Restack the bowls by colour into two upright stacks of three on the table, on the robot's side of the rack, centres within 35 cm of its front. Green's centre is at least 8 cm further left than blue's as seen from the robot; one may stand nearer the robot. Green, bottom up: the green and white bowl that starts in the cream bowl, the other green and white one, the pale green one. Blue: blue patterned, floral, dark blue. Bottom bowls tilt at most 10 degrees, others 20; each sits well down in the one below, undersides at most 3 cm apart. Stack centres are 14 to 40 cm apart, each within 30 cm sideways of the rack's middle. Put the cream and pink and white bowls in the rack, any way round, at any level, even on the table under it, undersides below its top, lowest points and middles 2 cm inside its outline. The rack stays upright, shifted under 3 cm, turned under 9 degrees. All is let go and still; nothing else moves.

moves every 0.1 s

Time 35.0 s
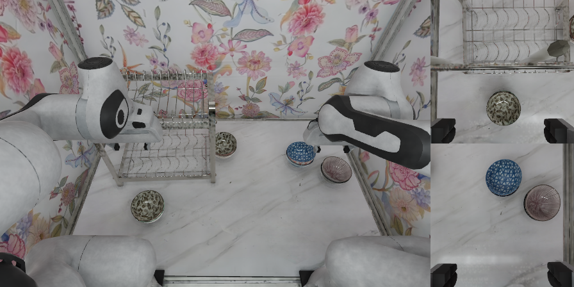C551 R588648364499600498600501500079e590561251 L437646364500600500600500502079e437562248

R490506509500499501500 L490495492500495500500
R479512518501498502500 L479491483500490500500
R469519526501496504500 L469486475500486500500
R471520523499497503500 L473486476500488500500
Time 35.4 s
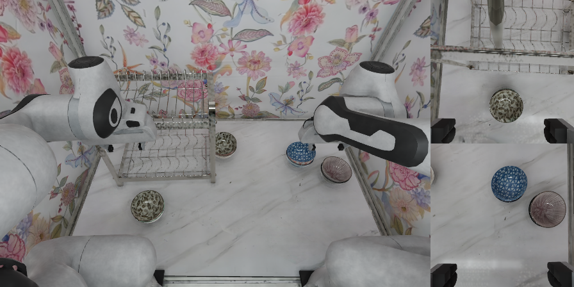C551 R584650368497600502600502503079e590560253 L432644362501600500599499510079e439563246

R469523526498497503500 L471485472501487501500
R467524529498497504500 L471486469501486501500
R463525533498497504500 L467487466500484502500
R470521527498498503500 L474492471500488502500
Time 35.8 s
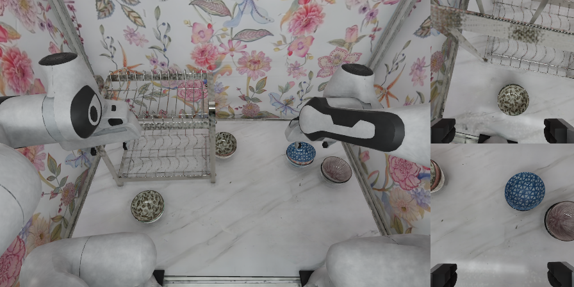C551 R576655374494600503600505507079e590556264 L424638356502600500597498524079e442567239

R469522528498497504500 L473492470500488502500
R468522529498498504500 L472493468500486502500
R464524532499497505500 L468491466500484502500
R470521526499497503500 L475494471500488502500
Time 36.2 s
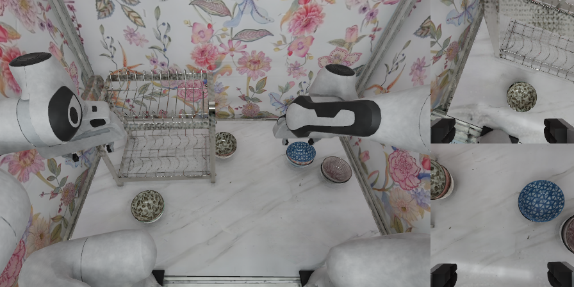C551 R568659382491600503599508509079e589555275 L415635350502600500593499537079e446570234

R469523527499496503500 L474492470500487501500
R467524528499496504500 L473492469500486502500
R464525531499496505500 L469490467500484502500
R470521526499496504500 L475492472500488501500
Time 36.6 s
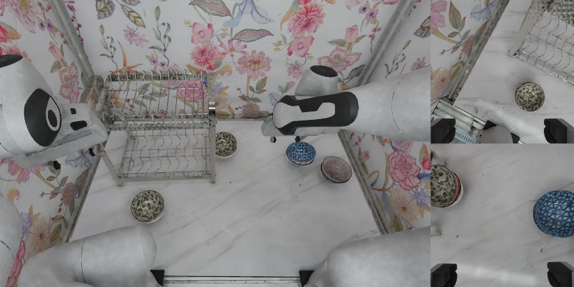C551 R559664388488599504599511512079e587555286 L407632343501600500587499549079e451574231

R470523528499496504500 L474490472500487501500
R468524529499495504500 L473488471500486501500
R464526532500495505500 L469485469499485502500
R470523526499496504500 L475487474499488501500
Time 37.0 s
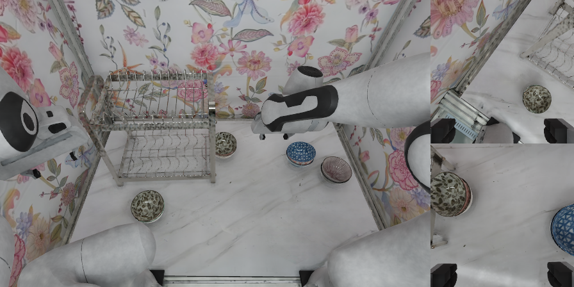C551 R551669395485599504598514515079e585556297 L399629336501600501580499560079e456576230

R469524527499495504500 L484491482499492501500
R468525529500495504500 L493496489499496501500
R464526532500495505500 L498499493
R470523526500496504500 L500500494
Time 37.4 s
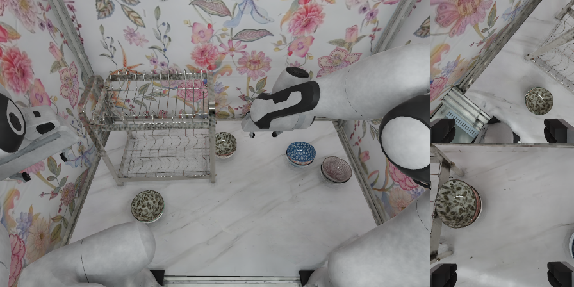C551 R543674402482598504597517518079e582559307 L396627334501600501577498563079e457576230

R469524527500496504500 L500500494
R467525529500495504500 L500500494
R465526531501495505500 L500500495
R470523527500496504500 L501499496
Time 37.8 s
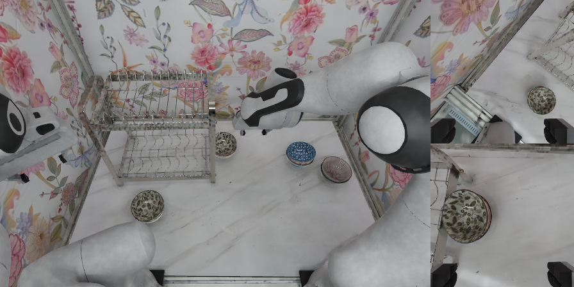C551 R535678409479598504596520522079e579563316 L396627333500600500577500564079e457577230

R472523525500496504500 L501500498
R476521522500496503500
R478518520500496503500
R480516517500497503500 L501502500
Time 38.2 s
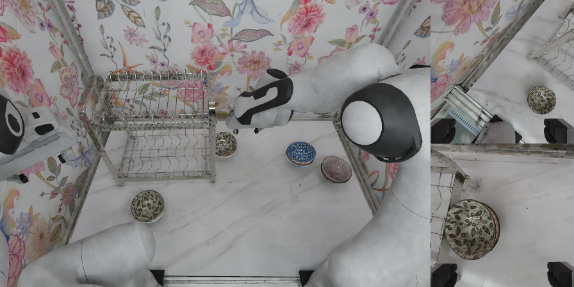C551 R529682415477597504595522524079e576567323 L396627332500600500577500564079e457577229

R482514514500497503500 L501502500
R484513512500498503500
R486512511500498502500
R487512510501498502500
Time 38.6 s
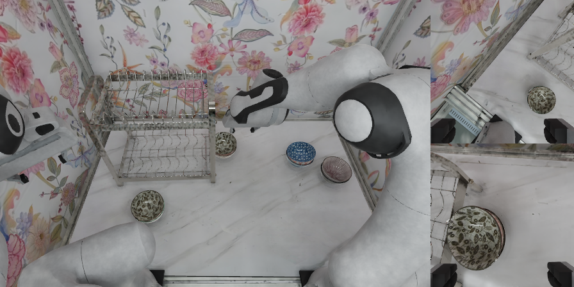C551 R526684417475597504594523525079e575569326 L396627332500600500577500564079e457577229

R487512510501498502500
R487512509500498502500
R489511508500498502500
R491510506
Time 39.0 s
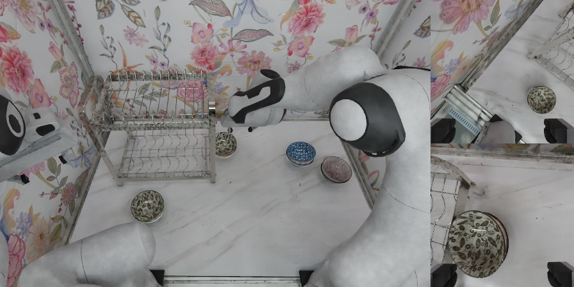C551 R524685419475597504594523526079e574570328 L396627332501600500577500564079e457577229

R493509505
R494508503
R494507503
R494507503
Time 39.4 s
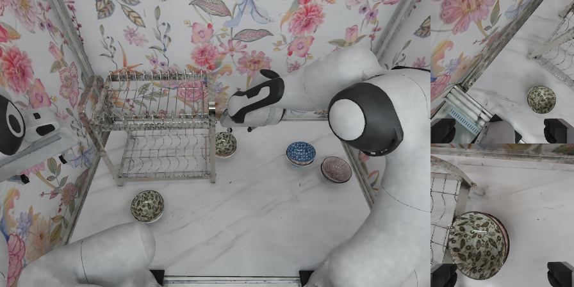C551 R524686419474596504593524526079e574571328 L396627332501600500577500564079e457577229

R495507503
R496505502
R498503501
hold
